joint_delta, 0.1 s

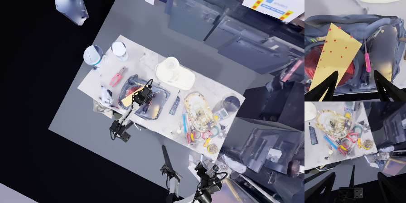R joints -14 77 99 -83 -6 -11, 278 -357 325, 50 -2 -87, -2 -100 1, 94. L joints 2 110 94 -60 1 -8, 419 323 130, 23 -1 -97, 17 -98 5, 80. Camera 378 219 1416, 3 3 -100, 62 -78 0

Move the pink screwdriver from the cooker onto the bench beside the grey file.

L447500510466457406501
